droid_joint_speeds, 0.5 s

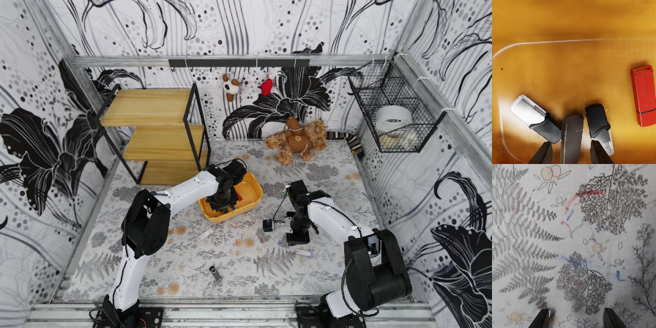R joints 16 88 54 -53 -11 -73, 237 -202 51, 0 20 -98, 100 -1 0, 44. L joints -38 128 105 -59 -8 -62, 377 33 37, 20 5 -98, 38 -92 3, 33. Camera -111 -72 883, 63 2 -78, 0 -100 -3

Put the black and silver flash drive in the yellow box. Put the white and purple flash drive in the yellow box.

[0.00, 0.00, 0.00, 0.00, 0.00, 0.00, 0.52, -0.04, -0.15, 0.19, -0.37, -0.01, -0.08, 0.52]
